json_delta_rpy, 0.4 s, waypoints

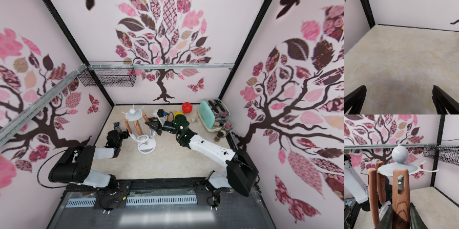R 272 64 347, 25 96 9, 97 -25 -1, 23. L 387 335 84, 91 17 -37, 18 -98 -2, 95. Camera -58 -59 799, 64 -2 -77, -2 -100 0

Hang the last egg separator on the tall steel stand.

{"right": {"position": {"x": 0.8, "y": 7.9, "z": -3.6}, "rotation": {"roll": 1.3, "pitch": -0.9, "yaw": -0.5}, "grip": 0.00}, "left": {"position": {"x": 0.0, "y": 0.2, "z": 0.0}}}
